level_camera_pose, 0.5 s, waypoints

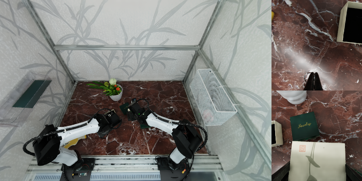R -4 803 434, -21 79 58, 96 4 29, 87. L -218 833 312, -22 94 27, 78 1 62, 2. Camera 905, 0 77 63, 100 0 0
R499701359479579558596504529087 L446708328478594527578501562002

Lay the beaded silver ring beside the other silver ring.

R499701359479579558596504529084 L444716313476593528576500565000
